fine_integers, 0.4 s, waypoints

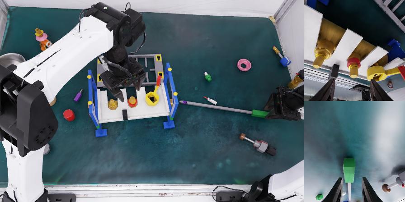R 283 -414 40, 3 24 -97, -98 17 1, 32. L 304 55 138, -19 -18 -96, 61 -79 3, 52. Camera -14 21 724, 44 -5 -90, -2 -100 5
28312,-41364,4009,-18926,22604,2480,3241,30370,5534,13774,28470,9679,-3683,5218

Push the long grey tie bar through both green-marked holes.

28836,-40530,1234,-18887,22638,2315,3204,30352,5525,13783,28476,9664,-3686,5292
